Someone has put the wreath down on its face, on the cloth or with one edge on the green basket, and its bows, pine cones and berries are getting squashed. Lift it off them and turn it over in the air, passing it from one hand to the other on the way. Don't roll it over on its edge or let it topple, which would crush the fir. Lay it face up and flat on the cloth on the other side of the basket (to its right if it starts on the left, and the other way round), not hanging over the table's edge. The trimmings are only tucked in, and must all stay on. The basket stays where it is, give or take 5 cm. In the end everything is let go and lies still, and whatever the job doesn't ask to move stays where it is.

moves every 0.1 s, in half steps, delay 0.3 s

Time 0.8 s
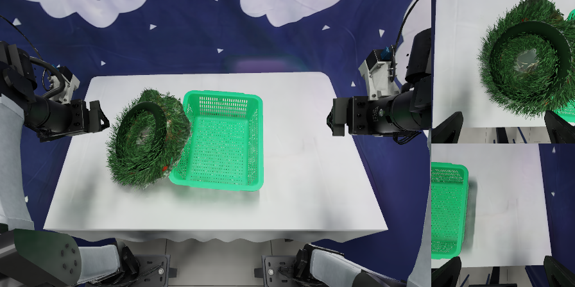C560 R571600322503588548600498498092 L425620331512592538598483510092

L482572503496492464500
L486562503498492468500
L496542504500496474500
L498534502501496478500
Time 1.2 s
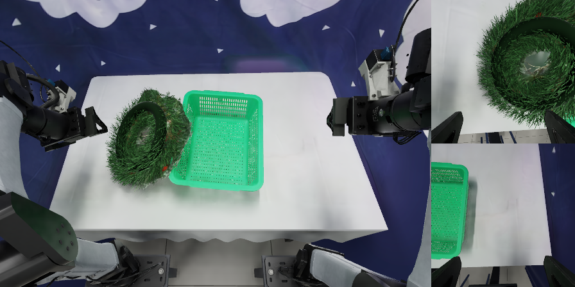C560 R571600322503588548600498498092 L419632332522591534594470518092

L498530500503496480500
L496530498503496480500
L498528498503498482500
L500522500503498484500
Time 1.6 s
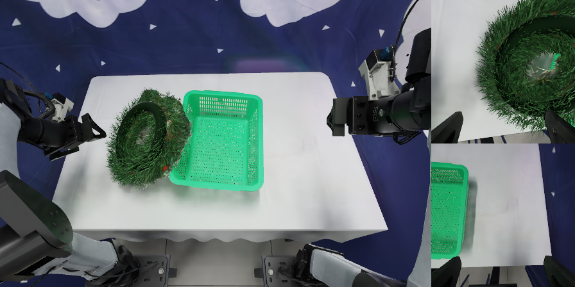C560 R571600322503588548600498498092 L417639332530589534589461523092

L502518502503498486500
L502518502503498486500
L500518500501498486500
L500520500501498486500
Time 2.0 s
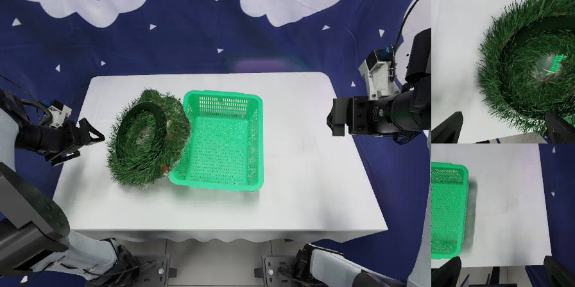C560 R571600322503588548600498498092 L415643332535587535585455527092

L502514500503500490500
L506508500504502492500
L506504502504502494500
L506504502504502494500
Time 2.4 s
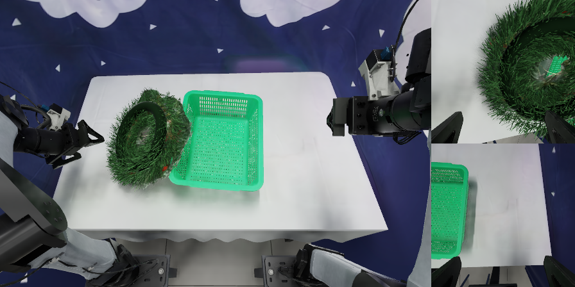C560 R571600322503588548600498498092 L414646331538586535582451529092

L506504502504502494500
L506504502504502494500
L504504502
hold
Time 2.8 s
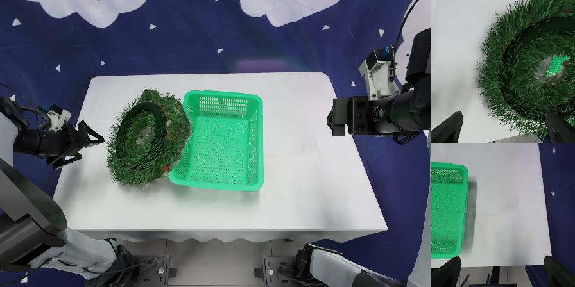C560 R571600322503588548600498498092 L414646331539585535582451529092

hold
hold
hold
hold
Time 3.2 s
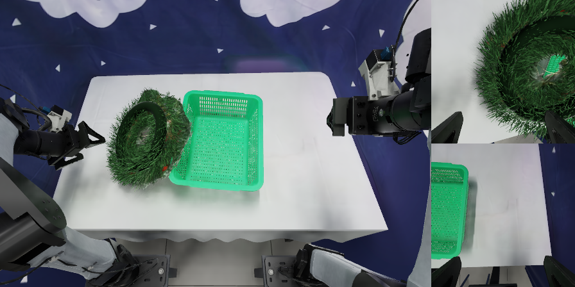C560 R571600322503588548600498498092 L415646332541584536581448528092

L504528508500498498500
L509556513502496498500
L513556509498496496500
L523550509496496492500
L527540518500496494500
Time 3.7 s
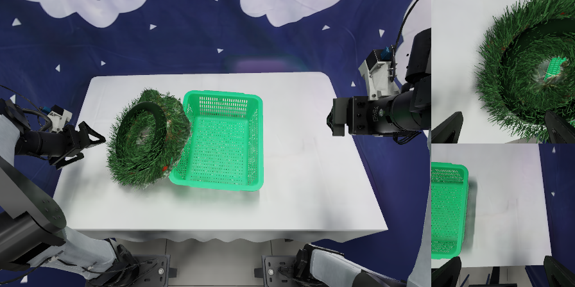C560 R571600322503588548600498498092 L414649333540583538582448526092

L533538520500498494500
L531530514496496492500
L527524512496496492500
L523518513498496494500
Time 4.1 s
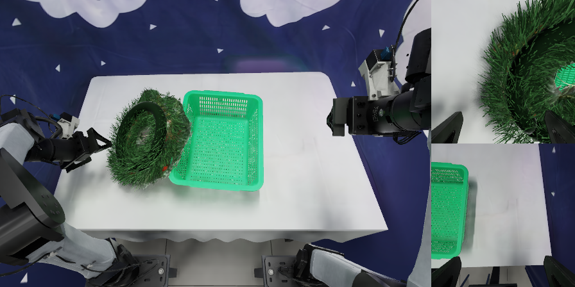C560 R571600322503588548600498498092 L415658335540582540581448526092

L523516511498498494500
L523514509
L523514509
L521514511
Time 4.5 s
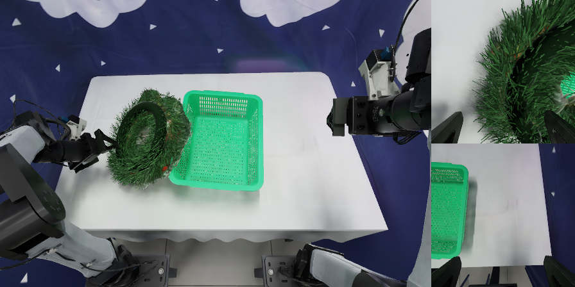C560 R571600322503588548600498498092 L417662337541581541580446527092

L521514511
L518508507
L516504503
L512500503
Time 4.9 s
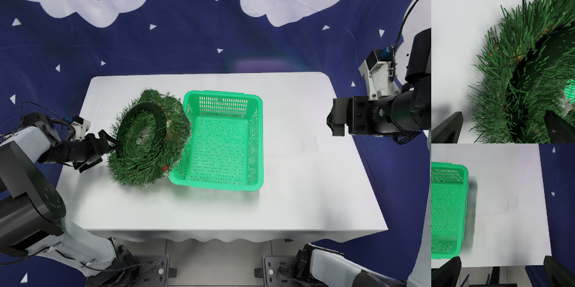C560 R571600322503588548600498498092 L419665338542581541579445527092

L512500503
L512500503
L512500503
L508500504
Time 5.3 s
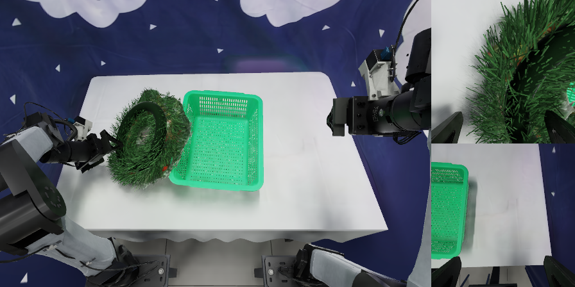C560 R571600322503588548600498498092 L419666338542581541579445527092

L504500502
hold
hold
hold
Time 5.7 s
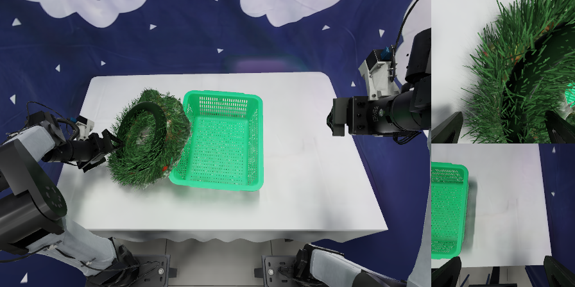C560 R571600322503588548600498498092 L421666339543581540579445528092

L500500500502500500460
L500502502502498500460
L500502498500498502474
L500502494498500502479
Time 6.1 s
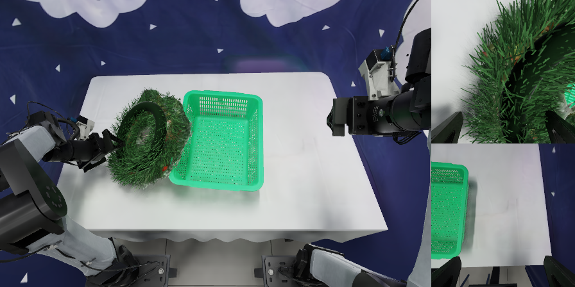C560 R571600322503588548600498498092 L421666339543581540578444528082

L496486496502500506479
L494470500506500508479
L490442507515500511490
L491414517521500513490
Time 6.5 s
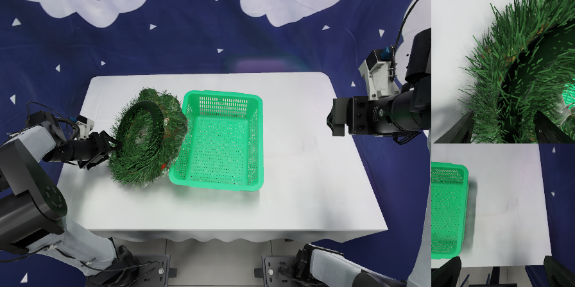C560 R571600322503588548600498498092 L421666340543580541577443528067

L495416520523502509490
L498398534528502506490
L499386546532500504490
L499366556538500506490
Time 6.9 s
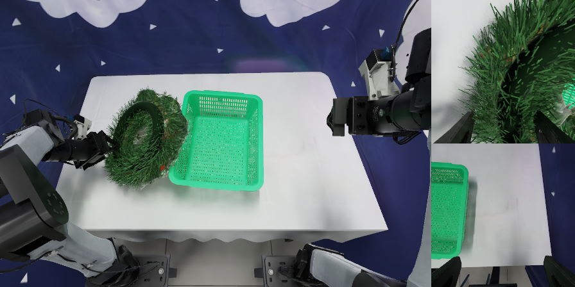C560 R571600322503588548600498498092 L420663338538583541580448529067

L504356566540498504490
L510358570540498498490
L514362571540496494490
L515386553534498492490
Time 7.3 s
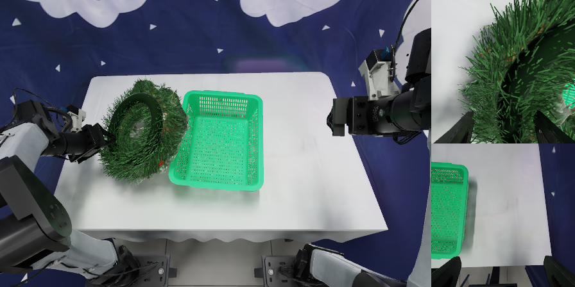C560 R571600322503588548600498498092 L419654341534581548583451525067

L520384559535498490490
L526378569537498488490
L531366580543498485490
L528382562535500486490
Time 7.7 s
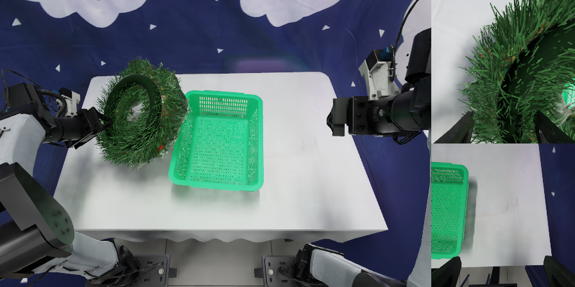C560 R571600322503588548600498498092 L419644348531577555583450523067

L534390558533500482490
L540390566535502480490
L547382577539502478490
L540400558529504478490
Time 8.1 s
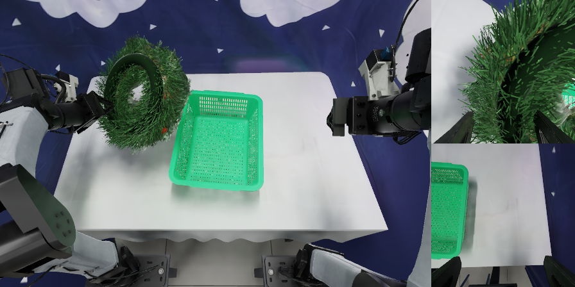C560 R571600322503588548600498498092 L422635357531570565582446518067

R496494508502498502500 L543410553525504474490
R493490518504496504500 L550414561526506474490
R492484527508492506500 L558404573530508472490
R492482527508494506500 L549412551525508474490
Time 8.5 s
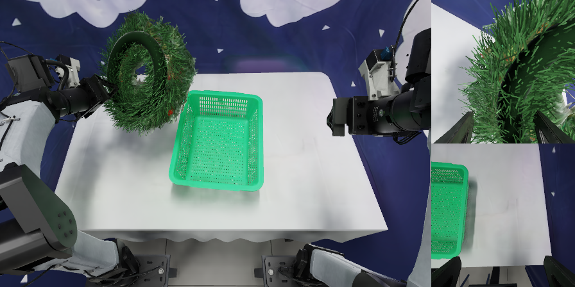C560 R571600322503588548600498498092 L427627366534560573579440512067

R486468537515490509500 L553412545522508473490
R481458547519486511500 L559412551526510472490
R477454555523482513500 L572408560528514470490
R480464541517484509500 L556420539520512473490
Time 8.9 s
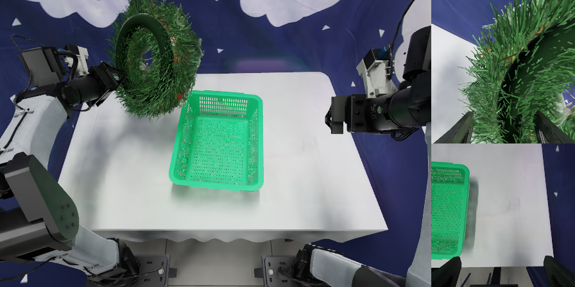C560 R571601324501588547600500498092 L433623374539551577574434506067

R479460545519482511500 L560424534518514473490
R475452554523480513500 L564418536520514471490
R472446566527476514500 L581418541522518469490
R477456547521482513500 L564428528516516473490
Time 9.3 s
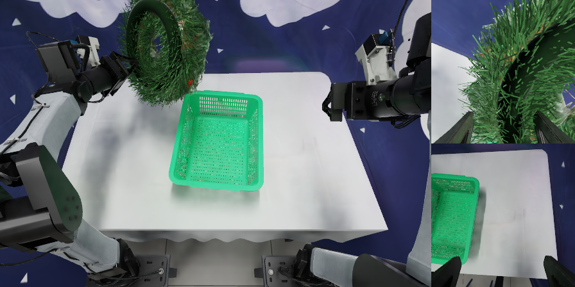C560 R569597330494585553600505504092 L442619382547539579567426497067

R477456545521480513500 L565428522514516473490
R475448550523478513500 L569424522518516473490
R474442560527474514500 L586424525520520469490
R479456543521480511500 L567438514513518475490
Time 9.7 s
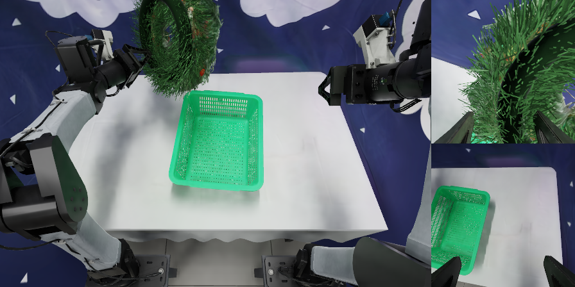C560 R566593338485579559599510512092 L452616388555528579558419489067

R478456541521480511500 L567450508507518476490
R479448543525478511500 L569448508511518475490
R475442552529474512500 L585444507514520471490
R475444552529472514500 L590456499510522473490
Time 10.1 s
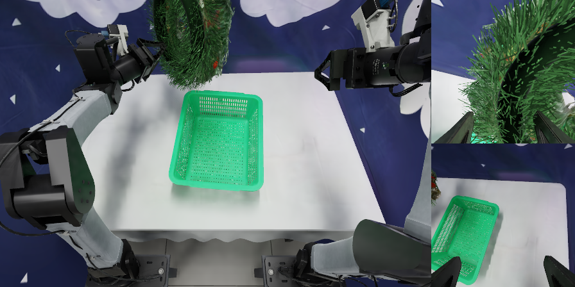C560 R563588345475573563597514521092 L464613391563517576547414480067

R475446546527472512500 L578470493505520476490
R476450540525474513500 L560476494501516480490
R480454531523478511500 L544480495499512482490
R484458527521480509500 L534482496501508486490
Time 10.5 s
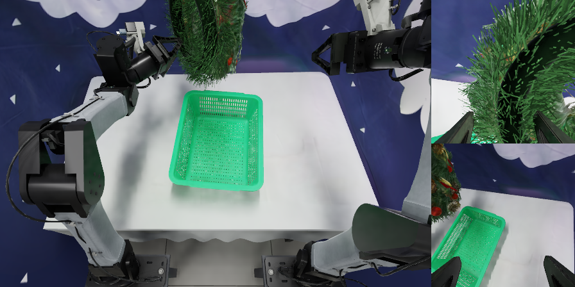C560 R561583352467566567594516531092 L475610393570505571537412470067

R485460523520482507500 L528482496501506490490
R487464521520482507500 L524480497504506492490
R489466517518484505500 L520478497504504492490
R491468517516486505500 L516478499506502492490
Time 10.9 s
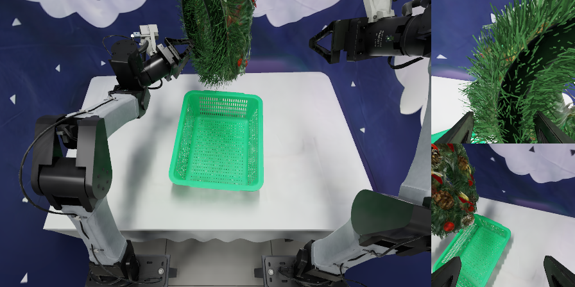C560 R558578358456558569589518541092 L485611392575500566527409468067

R491468517516486505500 L516480499504502494490
R491468517516486505500 L516480501504502494490
R493472514514488503500 L512478501506502494490
R497476510512490501500 L506476502506500496490
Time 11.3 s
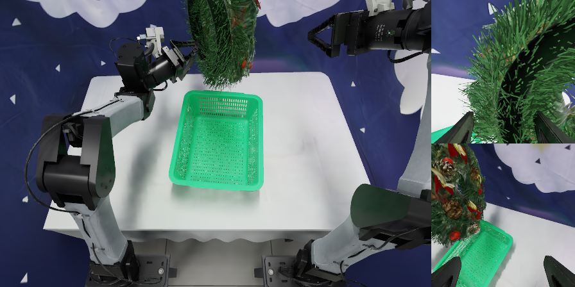C560 R557576360451553570586518547092 L488612391577498564524408468067

R498480506510492501500 L502474502506500496490
R498482504508494502500 L500472502506500496490
R500484502508496502500 L500472502506500496490
R500486502508496502500 L500472502506500496490
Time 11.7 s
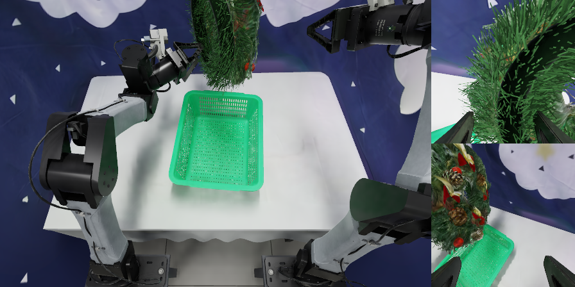C560 R556574362448550569585518550092 L490613391578497563523408468067

R500488502506496502500 L500474502
R498494500 L500476502
R498494500 L500478502
R500498502 L500478502
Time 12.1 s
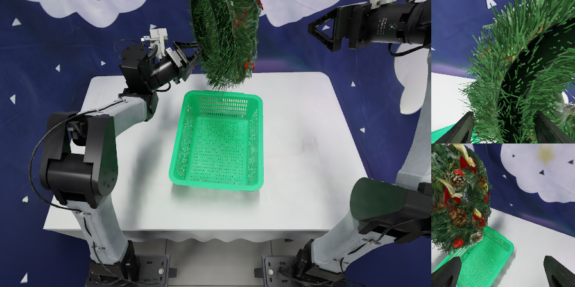C560 R556573363447548570584517552092 L490612391578497563522408468067

L500480502
L500482502
L500486502
L500490500
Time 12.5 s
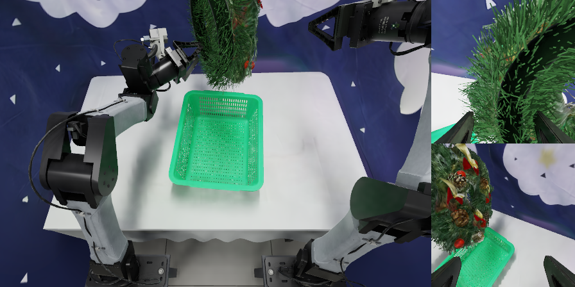C560 R556572362446546570583517553092 L490612391578496563521408468067

L500494500
hold
hold
hold
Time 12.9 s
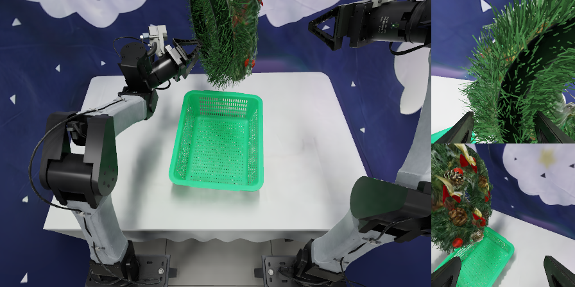C560 R556572363446546570583517553092 L490610391578495562521408466067

hold
R472502496498502494478
R441502492493504490478
R439502490493506490489
R431494480495508488500
R432488470497514488500
R426484464497514488500
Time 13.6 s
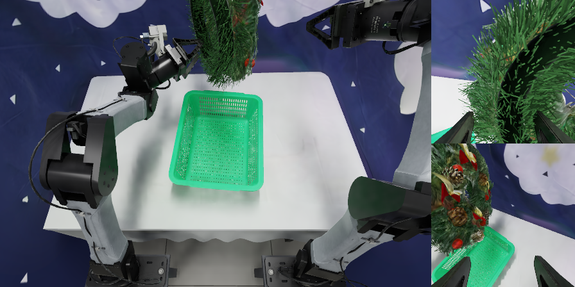C560 R551573363447549569583515554071 L490610391578495562521408466067

R427482458499518488500
R431486458499520488500
R437488458501522490500
R441486457504524492500
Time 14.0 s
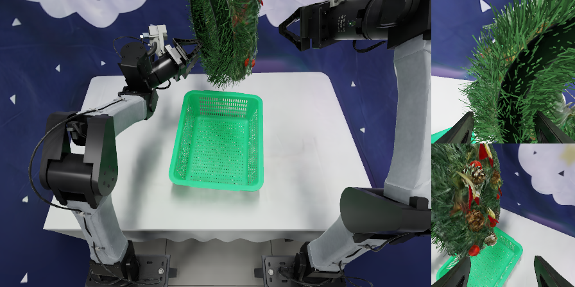C560 R538572361450553568584511553071 L490610391578495562521408466067

R445484455506526494500
R449484457506526496500
R451496481508528498500
R452508507508528500500
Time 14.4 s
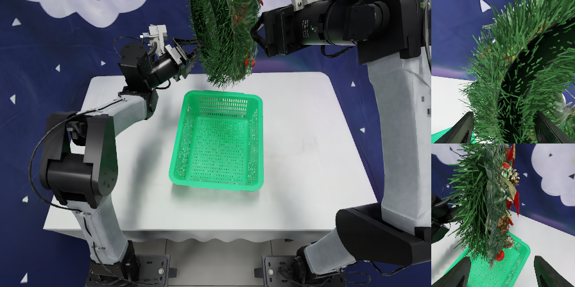C560 R524570355456555571587505550071 L490610391578495562521408466067

R467518514504524500500
R481530525500520500500
R488536535498516500500
R486542537496510498500
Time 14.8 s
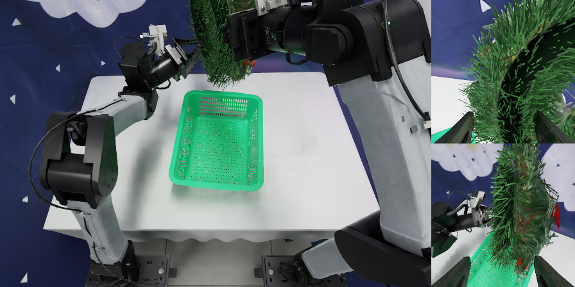C560 R512568352461551577589501545071 L490610391578495562521408466067

R484544533494506496500
R487536519494506498500
R489528515496504498500
R491524513
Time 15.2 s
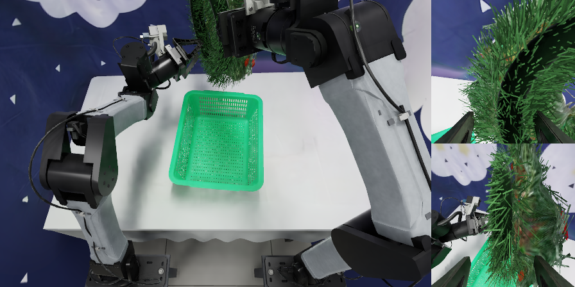C560 R511570357465549580592501540071 L490610391578495563521408466067

R489526515
R489532515496504498500
R489532515494504498500
R491532515494504498500
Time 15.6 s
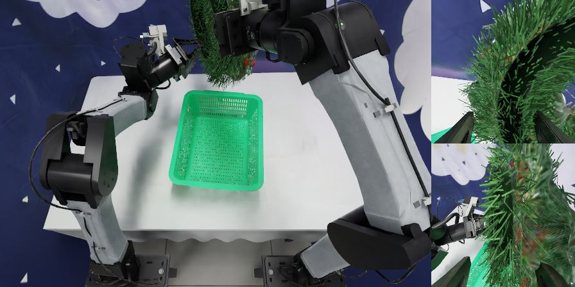C560 R509572360465549580592500540071 L490610391578495563521408466067

R491528513496504498500
R494520506
R496516502
R496518500
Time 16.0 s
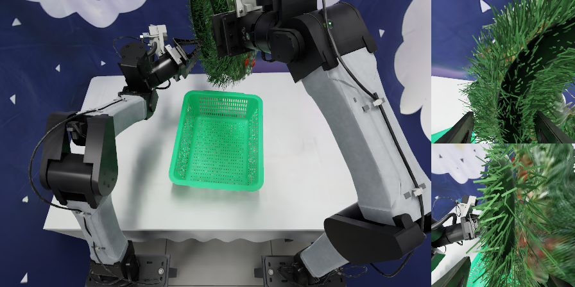C560 R508575363466550579592500540071 L490610391578495563521408466067

R496518500
R498518500
R496512498
R496504496
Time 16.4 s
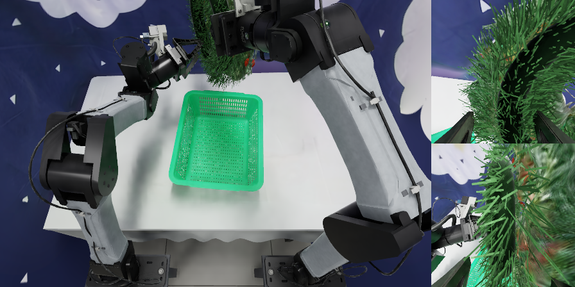C560 R508575363466550579592500539071 L490610391578495563521408466067

R498500496
hold
hold
R500494498
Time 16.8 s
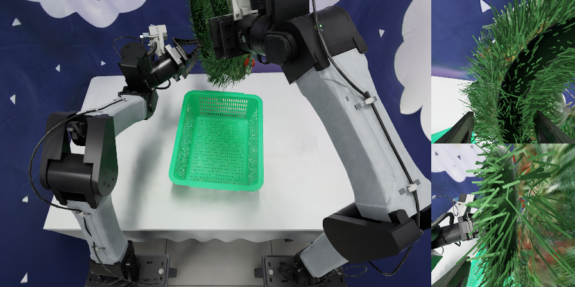C560 R507577364467551579592500538071 L490610391578495563521408466067

R500494498
R500494498
R500494498
R500494498
R500494498
R500494498500500502460
R500496500500500502460
R500496500500500502463
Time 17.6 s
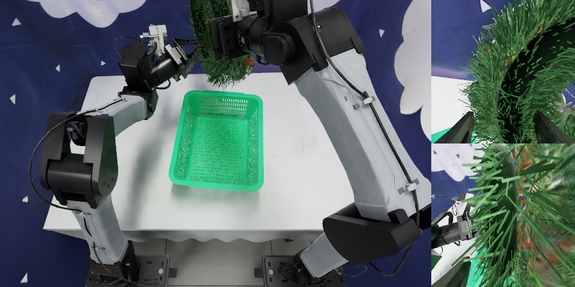C560 R507578364468552579593500538071 L490610391578495563521408466067

R500496500500500500471
R500496500500500500471
R500496500502500502471
R500496500
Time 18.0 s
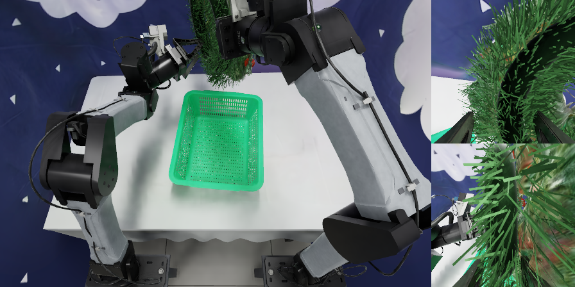C560 R507578364468552579593500538042 L490610391578495563521408466067

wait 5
L498500498500500500527
L498500498500500500527
R502498498500500500472 L496502498498500500518
R502492498500500500472 L496516500
R516490499502498498473 L479524485492496502500
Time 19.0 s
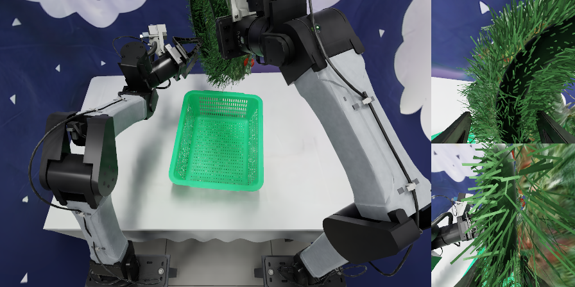C560 R507578364468552579593500537041 L490609391577494563521409465083

R530484502504498496490 L460526470490492503500
R545488507506494492490 L445534449486490503500
R559488514509492487490 L434550444482488503500
R567488516511492483490 L430574444476486503500
